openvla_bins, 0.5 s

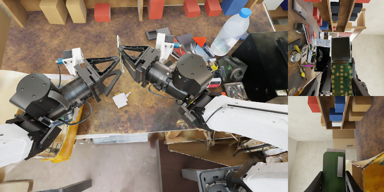R -53 -110 450, -83 -53 19, -3 38 93, 38. L -73 -74 446, 76 -57 30, 6 -41 -91, 58. Camera 590, 4 -37 -93

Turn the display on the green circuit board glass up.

128 128 128 128 128 128 90 128 128 128 128 128 128 156
